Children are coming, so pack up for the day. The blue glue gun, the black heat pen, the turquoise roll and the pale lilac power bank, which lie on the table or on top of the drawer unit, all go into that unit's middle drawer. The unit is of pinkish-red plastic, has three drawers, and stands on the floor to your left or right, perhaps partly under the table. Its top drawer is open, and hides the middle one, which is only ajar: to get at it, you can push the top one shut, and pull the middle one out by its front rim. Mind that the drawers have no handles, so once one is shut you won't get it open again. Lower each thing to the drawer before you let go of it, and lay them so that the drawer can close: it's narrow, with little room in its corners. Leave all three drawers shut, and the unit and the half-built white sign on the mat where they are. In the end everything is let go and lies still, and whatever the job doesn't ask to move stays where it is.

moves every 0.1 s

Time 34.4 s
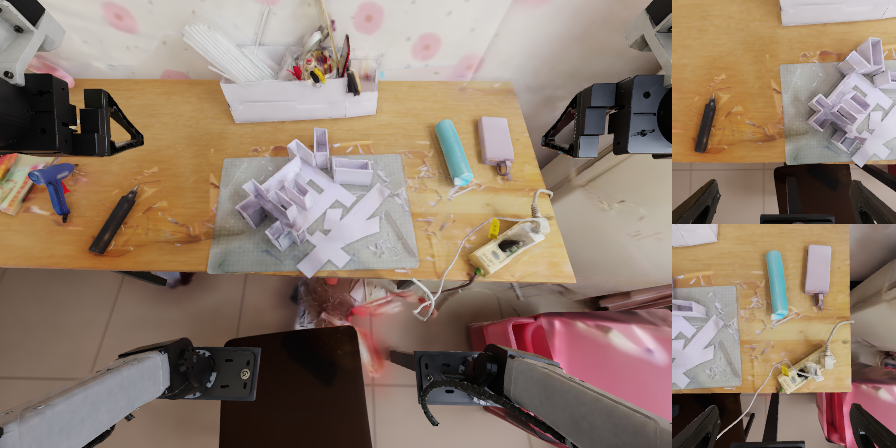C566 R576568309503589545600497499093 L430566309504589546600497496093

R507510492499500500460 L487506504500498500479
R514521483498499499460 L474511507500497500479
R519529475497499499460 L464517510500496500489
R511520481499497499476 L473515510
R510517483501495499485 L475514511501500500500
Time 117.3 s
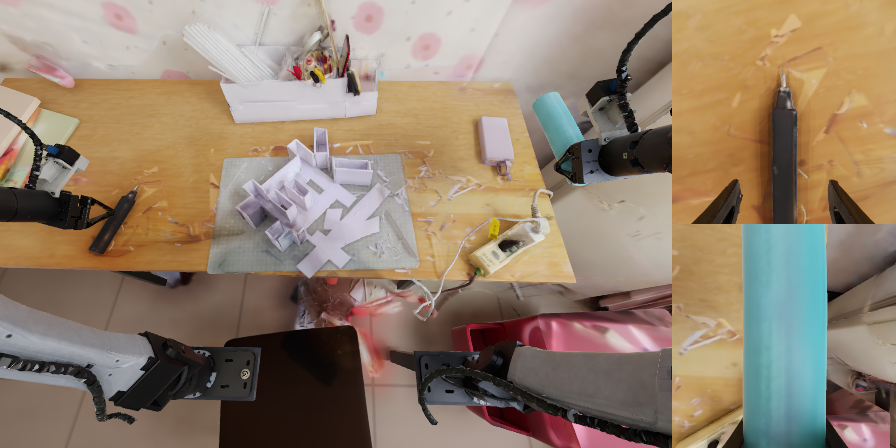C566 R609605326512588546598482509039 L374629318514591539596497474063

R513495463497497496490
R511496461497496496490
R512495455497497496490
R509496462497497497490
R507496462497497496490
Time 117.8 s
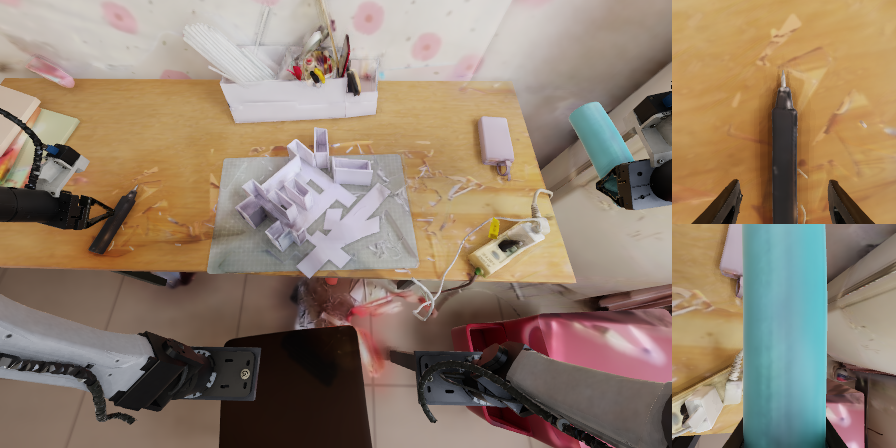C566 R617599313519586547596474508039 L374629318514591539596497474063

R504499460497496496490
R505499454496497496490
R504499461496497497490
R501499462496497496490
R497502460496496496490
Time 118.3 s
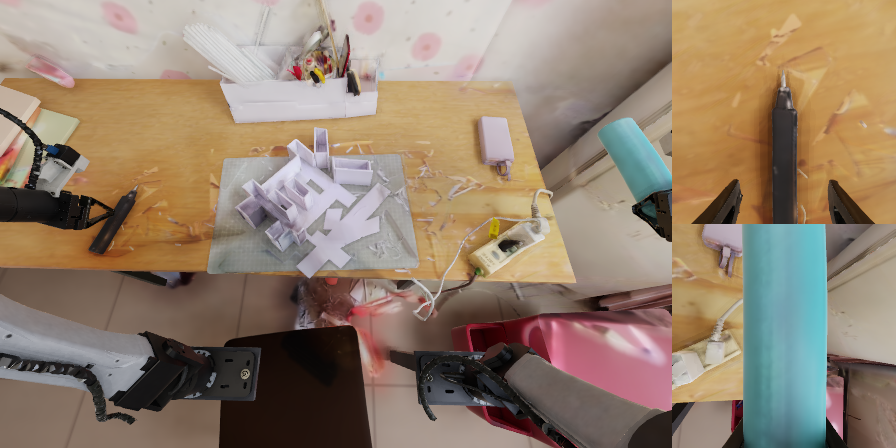C566 R622595300527585546593466509039 L374629318514591539596497474063

R497501453496497496490
R497501461496497497490
R493502462495496496490
R490506461494496497490
R487507454494497496490
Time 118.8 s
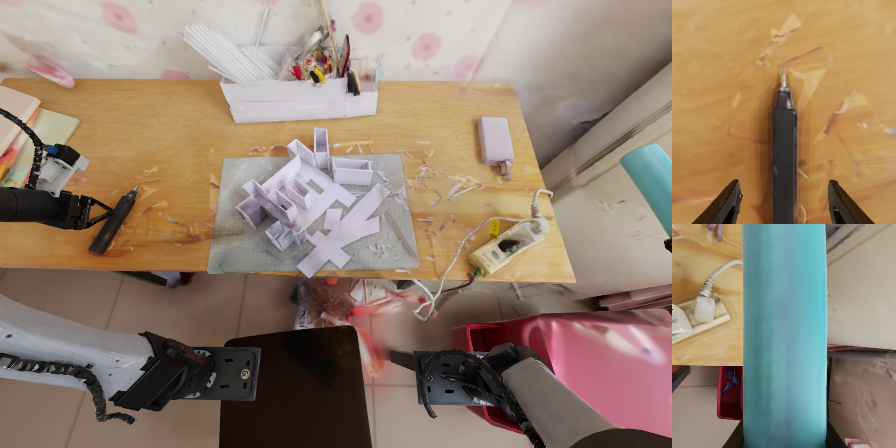C566 R623591284536583543589456510039 L374629318514591539596497474063

R489506462495498497490
R489511464493497497490
R491516463492497498490
R492520456491498498490
R492518464492498499490
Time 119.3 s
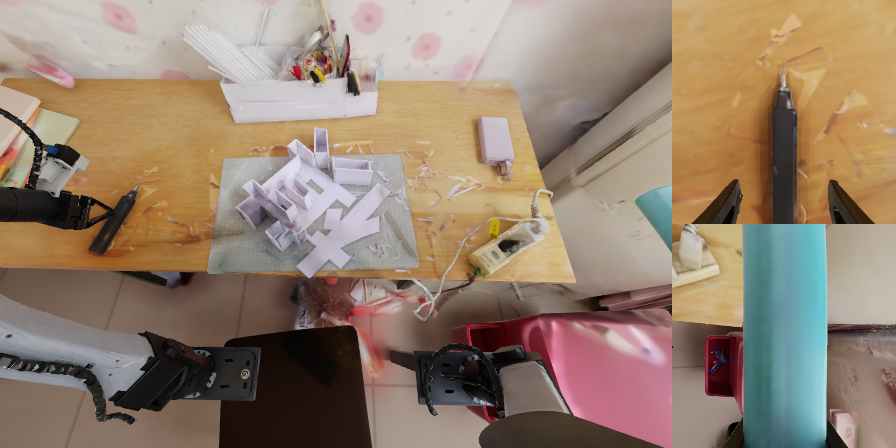C566 R623591266546582536585448510039 L374629318514591539596497474063

R496522470492497500490
R500528472492497502490
R505535467492499503490
R505529474493499502490
R509531479494498502490
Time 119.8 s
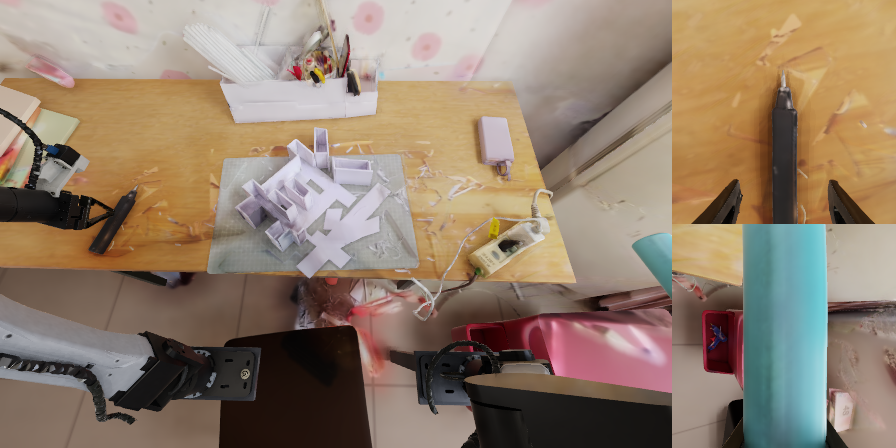C566 R625599254547584527585448514039 L374629318514591539596497474063

R513534481494498503490
R516540477494500504490
R513534481495500504490
R514534483495501504490
R515536483494501504490
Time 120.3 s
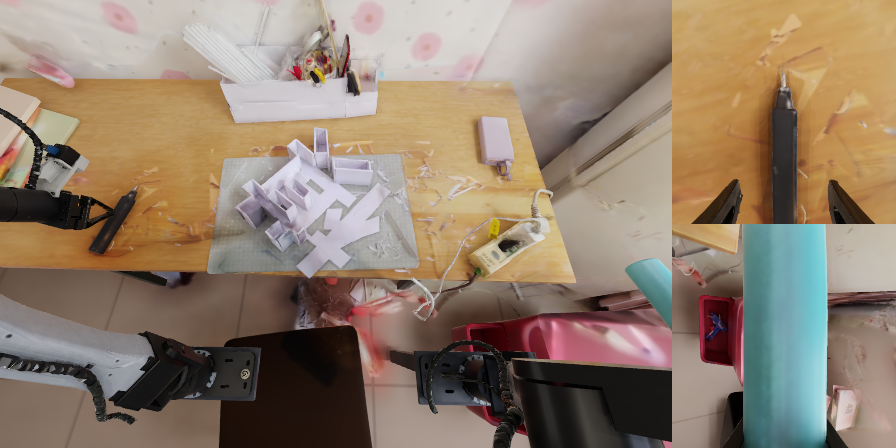C566 R632609247545587522586452516039 L374629318514591539596497474063

R517544479494503506490
R511538481495503506490
R508538481495503506490
R506540481495503506490
R504548479494503508490
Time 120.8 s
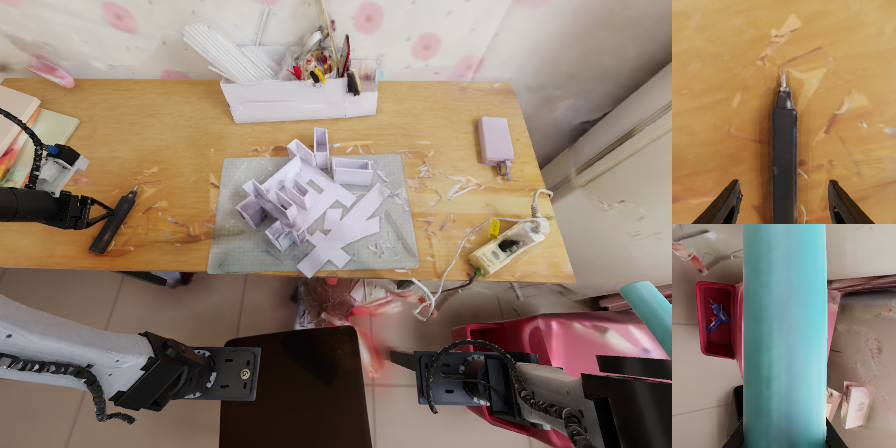C566 R638622241540590516589457515039 L374629318514591539596497474063

R500543482495503508490
R498542482495502507490
R496542481495503507490
R494550479495503509490
R491543482496502509490
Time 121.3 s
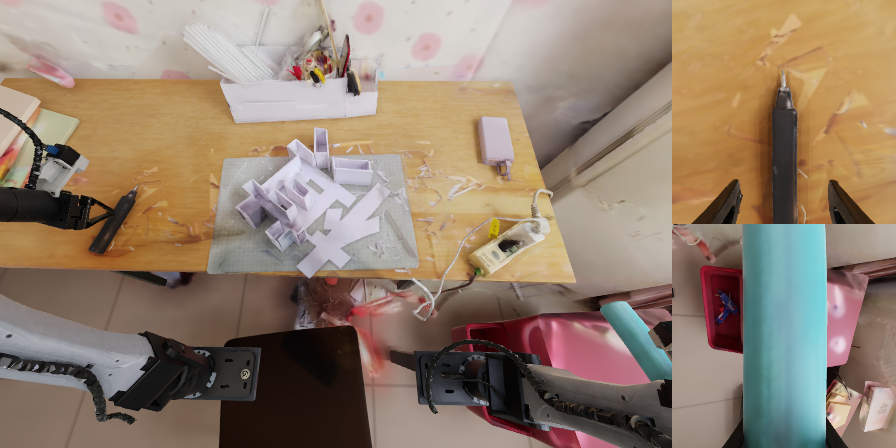C566 R640637234534593510593465514039 L374629318514591539596497474063

R488542483496502509490
R485542482496502508490
R482550481496503510490
R480544485497502510490
R478542486497502510490
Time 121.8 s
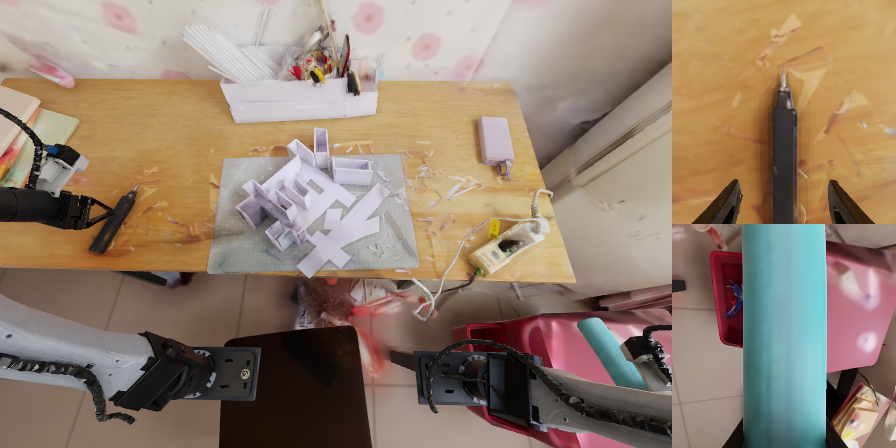C566 R638651228528596506595472512039 L374629318514591539596497474063

R476541486496502509490
R471548484496502511490
R471542488497502511490
R469539489497501510490
R467538490497501510490
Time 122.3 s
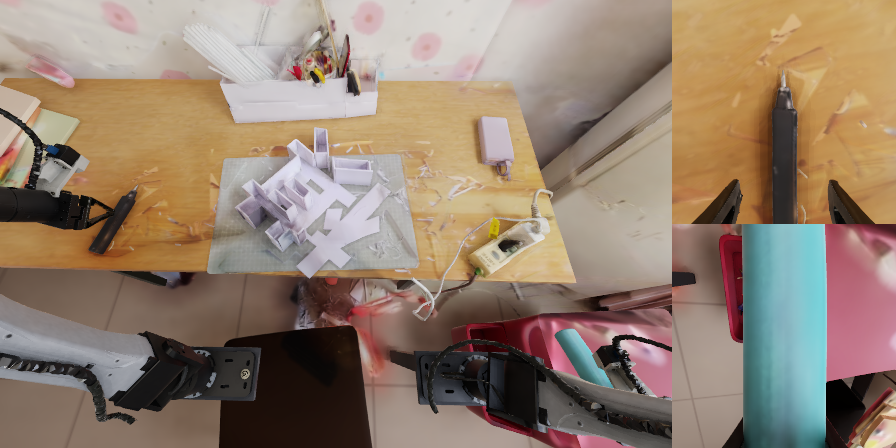C566 R634664223522597502597478510039 L374629318514591539596497474063

R461544489497502511490
R462538492498502512490
R463537494498501511490
R465538495498501509490
R461544495499501510490
